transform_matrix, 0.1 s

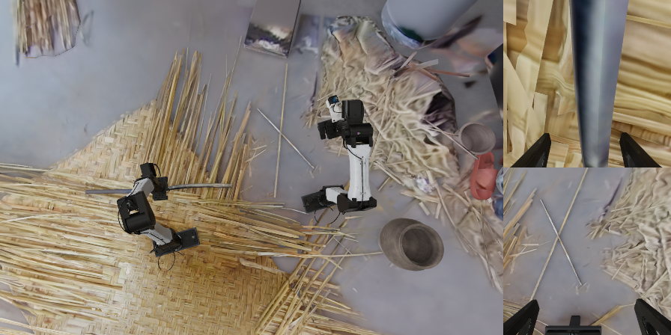R 271 -407 398, 43 0 -90, 2 -100 1, 95. L 263 378 40, -4 -2 -100, 98 -20 -3, 66. Camera 2 -7 1480, 17 -5 -98, -27 -96 0
right matrix: 0.903 0.023 0.428 0.271 0.026 -1.000 -0.001 -0.407 0.428 0.012 -0.904 0.398; gripper: 0.095
left matrix: 0.197 0.980 -0.036 0.263 0.980 -0.198 -0.018 0.378 -0.025 -0.032 -0.999 0.040; gripper: 0.066

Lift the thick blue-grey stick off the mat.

left matrix: 0.192 0.981 -0.018 0.267 0.981 -0.192 -0.018 0.380 -0.021 -0.014 -1.000 0.030; gripper: 0.026
